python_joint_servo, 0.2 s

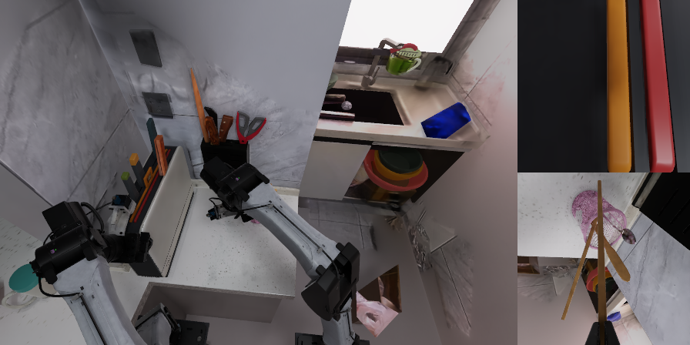R joints 50 113 118 -84 33 -66, 330 21 245, 52 -22 -83, 81 43 40, 6. L joints 45 56 66 -79 20 39, 174 322 238, 49 1 -87, 3 -100 1, 80. Camera -50 -3 851, 62 3 -78, 9 -100 3
right.servo_j([0.871, 1.973, 2.067, -1.468, 0.571, -1.150])
right.gripper.move(0.006)
left.servo_j([0.785, 0.972, 1.158, -1.373, 0.352, 0.676])
left.gripper.move(0.080)

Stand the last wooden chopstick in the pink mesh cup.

right.servo_j([0.866, 1.971, 2.129, -1.483, 0.697, -1.213])
right.gripper.move(0.000)
left.servo_j([0.810, 0.927, 1.142, -1.273, 0.445, 0.710])
left.gripper.move(0.039)
